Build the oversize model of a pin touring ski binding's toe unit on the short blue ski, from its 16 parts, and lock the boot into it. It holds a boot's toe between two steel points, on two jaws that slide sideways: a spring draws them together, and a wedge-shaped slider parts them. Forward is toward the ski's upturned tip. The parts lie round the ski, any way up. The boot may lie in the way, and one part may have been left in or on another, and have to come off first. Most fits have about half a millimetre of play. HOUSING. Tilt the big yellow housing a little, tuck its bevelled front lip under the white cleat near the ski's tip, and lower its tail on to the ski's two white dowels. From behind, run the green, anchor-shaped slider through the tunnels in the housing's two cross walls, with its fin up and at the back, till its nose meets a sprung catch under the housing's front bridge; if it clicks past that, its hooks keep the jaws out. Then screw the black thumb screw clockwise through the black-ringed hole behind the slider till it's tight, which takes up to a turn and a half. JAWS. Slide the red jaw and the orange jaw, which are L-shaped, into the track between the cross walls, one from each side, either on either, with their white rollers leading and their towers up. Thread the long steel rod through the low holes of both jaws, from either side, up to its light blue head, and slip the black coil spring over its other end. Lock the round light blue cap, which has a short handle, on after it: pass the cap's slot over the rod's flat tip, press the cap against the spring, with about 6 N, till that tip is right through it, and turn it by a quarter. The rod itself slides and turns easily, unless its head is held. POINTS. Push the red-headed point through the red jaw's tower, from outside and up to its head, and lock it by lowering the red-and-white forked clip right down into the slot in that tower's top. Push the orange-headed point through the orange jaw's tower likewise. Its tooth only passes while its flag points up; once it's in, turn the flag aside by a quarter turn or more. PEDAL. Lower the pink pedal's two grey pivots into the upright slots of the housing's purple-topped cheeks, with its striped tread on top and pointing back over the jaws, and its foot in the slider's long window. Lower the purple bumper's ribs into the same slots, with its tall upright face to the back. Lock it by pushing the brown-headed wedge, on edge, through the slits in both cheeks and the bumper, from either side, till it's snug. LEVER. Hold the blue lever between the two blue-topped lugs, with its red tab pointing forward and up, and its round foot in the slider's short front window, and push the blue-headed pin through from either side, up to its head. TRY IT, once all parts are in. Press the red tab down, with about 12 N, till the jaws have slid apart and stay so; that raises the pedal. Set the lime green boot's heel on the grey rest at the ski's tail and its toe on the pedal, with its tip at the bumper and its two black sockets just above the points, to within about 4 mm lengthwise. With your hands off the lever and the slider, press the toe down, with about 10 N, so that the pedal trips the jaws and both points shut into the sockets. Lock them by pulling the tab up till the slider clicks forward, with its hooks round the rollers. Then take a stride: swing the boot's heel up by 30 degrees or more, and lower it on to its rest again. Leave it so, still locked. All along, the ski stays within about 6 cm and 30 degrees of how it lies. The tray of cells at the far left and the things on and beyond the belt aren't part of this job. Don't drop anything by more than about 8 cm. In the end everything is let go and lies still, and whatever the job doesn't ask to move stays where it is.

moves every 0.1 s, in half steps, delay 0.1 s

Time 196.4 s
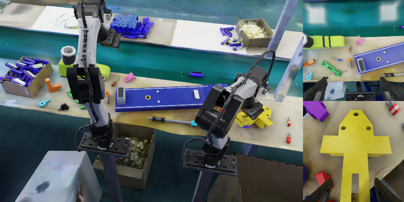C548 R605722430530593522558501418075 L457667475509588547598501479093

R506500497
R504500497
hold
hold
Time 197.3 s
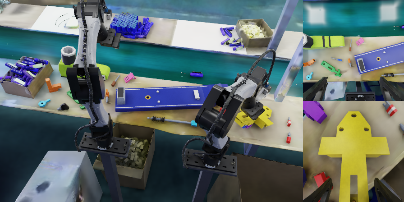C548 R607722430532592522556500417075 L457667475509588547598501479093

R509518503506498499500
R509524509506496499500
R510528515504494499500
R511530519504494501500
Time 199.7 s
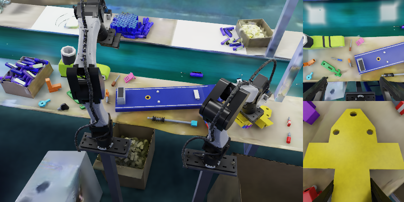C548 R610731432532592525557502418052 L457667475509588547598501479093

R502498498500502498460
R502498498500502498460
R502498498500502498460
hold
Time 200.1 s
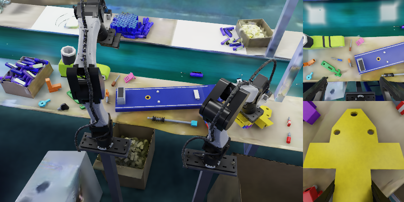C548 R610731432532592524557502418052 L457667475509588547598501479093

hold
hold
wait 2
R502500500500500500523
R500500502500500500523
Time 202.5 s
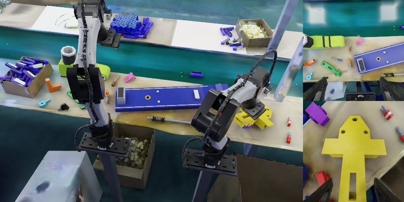C548 R606719429533591525558501418073 L457667475509588547598501479093

R498498498
hold
hold
hold
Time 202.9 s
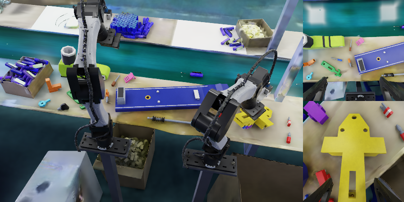C548 R606719428532591524557502418073 L457667475509588547598501479093

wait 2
R502506502
R507510503500502500500
R509514505
R509516507
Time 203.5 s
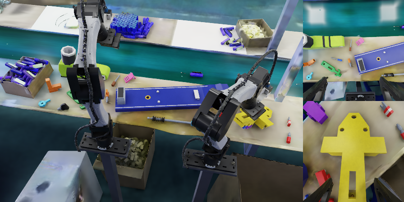C548 R606720429531592523556502417073 L457667475509588547598501479093

R509512505
R506510501
R504510499
R502510498
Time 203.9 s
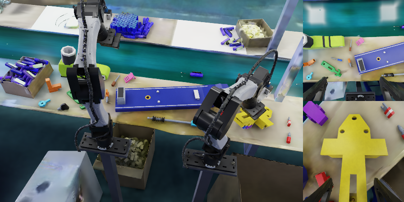C548 R607720430532592524556502417073 L457667475509588547598501479093

R502512498
R501512496
R501512496
R499508496
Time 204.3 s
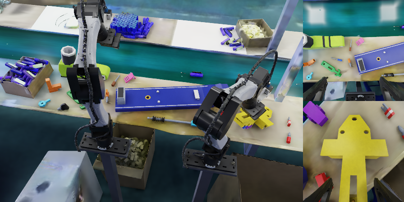C548 R607721430532592524556502417073 L457667475509588547598501479093

hold
hold
hold
hold
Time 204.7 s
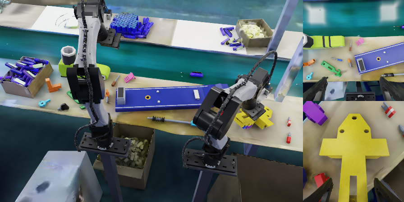C548 R607721430532591524556502417073 L457667475509588547598501479093

R504512501498500498500
R507522505495502497500
R511530506
R516532510
R518526511
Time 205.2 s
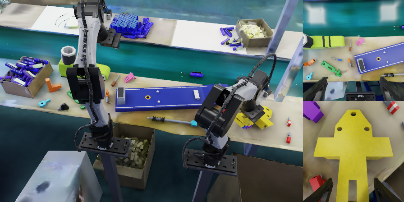C548 R608727430532592522556500417073 L457667475509588547598501479093

R520524513
R518518511
R518514509
R513506506
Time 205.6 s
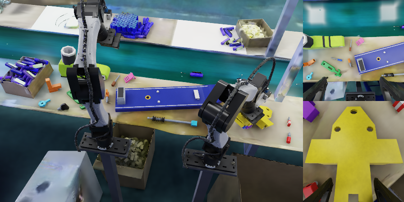C548 R609730431532592522556501417073 L457667475509588547598501479093

R511504504
R508502501
R506502499
R506502497
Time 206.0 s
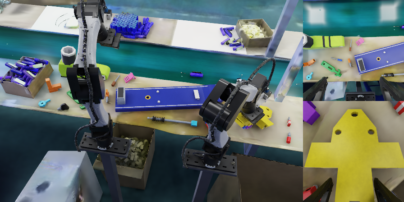C548 R610731432533592523556501417073 L457667475509588547598501479093

R504500497
R503502495
R503500495
R504500497
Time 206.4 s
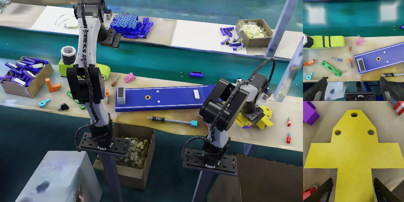C548 R610731432533591523556500417073 L457667475509588547598501479093

hold
R502500498500500500460
R500498500500500500460
R500498500500498500460
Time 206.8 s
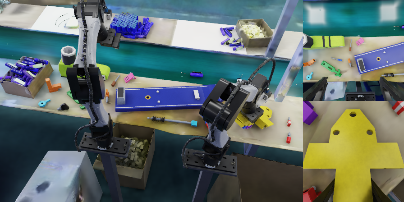C548 R610731432534592522555500417052 L457667475509588547598501479093

R500498500500498500460
R500498500500498500460
R500498500500500500460
hold
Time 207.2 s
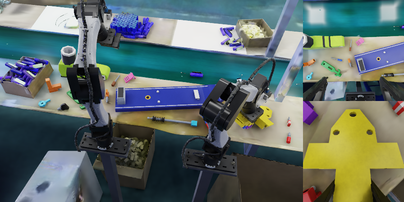C548 R610731432534592522556500417052 L457667475509588547598501479093

hold
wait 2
R500498500500500500523
R500498500500500500523
R500498500500500500520
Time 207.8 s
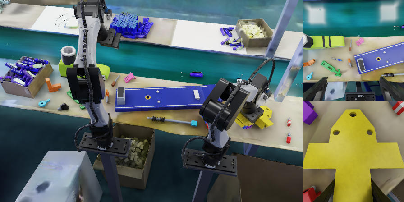C548 R610731432534592522556500417073 L457667475509588547598501479093

hold
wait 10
R491474495
R480448489
R471428484
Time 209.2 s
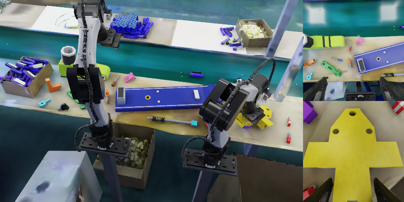C548 R610728431534591522556500417073 L457667475509588547598501479093

R464424479500502502500
R468460479497502507500
R477492479493504509500
R481514483491502509500
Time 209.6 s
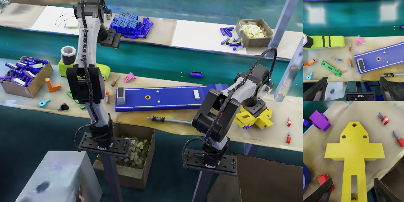C548 R607717430536590525556501417073 L457667475509588547598501479093

R488514490495502507500
R491510495
R494508499
R496508499
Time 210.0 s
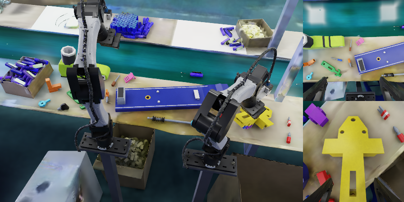C548 R606717429534591523556500417073 L457667475509588547598501479093

R496508501
R496506499
R496506499
R498506498
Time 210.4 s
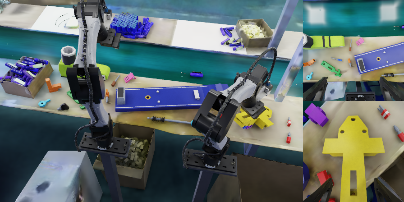C548 R606718429534591523555501417073 L457667475509588547598501479093

R498506498
R498506498
R498506498
hold
hold
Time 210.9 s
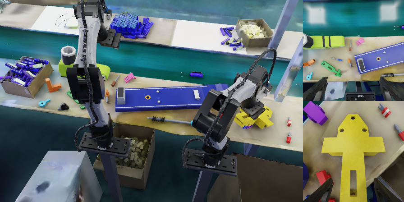C548 R605718428533592523555500417073 L457667475509588547598501479093

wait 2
R505506503500498498500
R509512505498496498500
R511516506
R514514510
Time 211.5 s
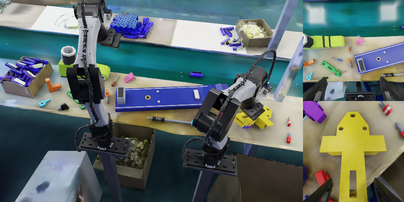C548 R605721428532592521556500417073 L457667475509588547598501479093

R511506508
R511500506
R509496505
R509494505
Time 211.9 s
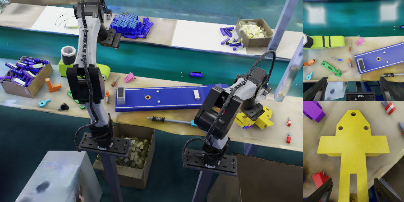C548 R606722429532592521556500417073 L457667475509588547598501479093

R507496503
R507496503
R506496501
R504498501
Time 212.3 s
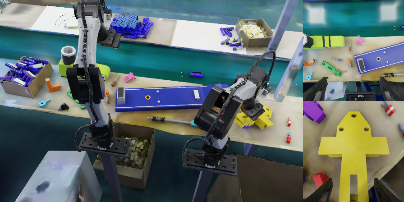C548 R606722430533592522557499418073 L457667475509588547598501479093

hold
hold
hold
hold
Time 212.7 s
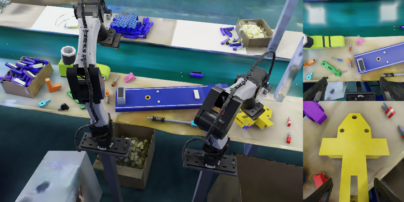C548 R607721430533592522557499418073 L457667475509588547598501479093

R506510499
R510520500502502500500
R513530504
R514534510
R516530514
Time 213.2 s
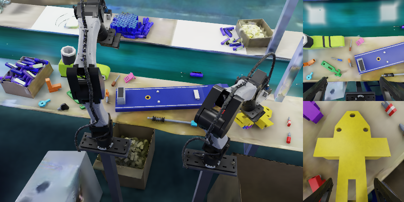C548 R608726429533592521556499417073 L457667475509588547598501479093

R517526516
R514520514
R510516515
R508512511
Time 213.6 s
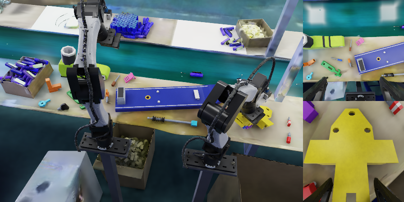C548 R610730431534592521556499417073 L457667475509588547598501479093

R505508509
R503506506
R501504504
R498504502
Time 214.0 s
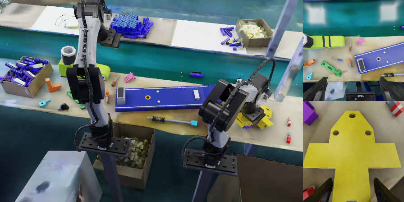C548 R611730431535591522556499417073 L457667475509588547598501479093

R498504502
R496504503
R498504502
hold
